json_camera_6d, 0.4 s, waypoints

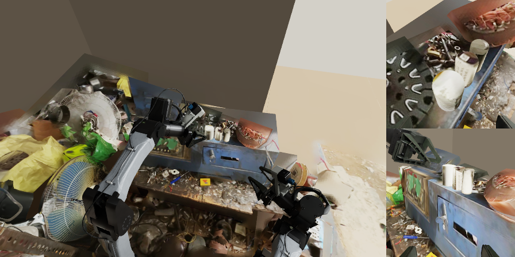R 218 157 683, -61 -59 53, 79 -49 37, 57. L 24 10 767, 81 8 58, 39 65 -65, 75. Camera 902, -3 -68 -73
{"right": {"position": [0.218, 0.157, 0.683], "rotation": [-0.040, -0.642, -0.766, 0.789, -0.490, 0.370], "gripper": 0.057}, "left": {"position": [0.024, 0.010, 0.767], "rotation": [0.429, -0.752, -0.501, 0.393, 0.655, -0.646], "gripper": 0.075}}

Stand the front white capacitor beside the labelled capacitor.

{"right": {"position": [0.218, 0.157, 0.682], "rotation": [-0.044, -0.636, -0.770, 0.788, -0.495, 0.365], "gripper": 0.058}, "left": {"position": [0.008, 0.013, 0.765], "rotation": [0.434, -0.746, -0.505, 0.394, 0.662, -0.638], "gripper": 0.076}}
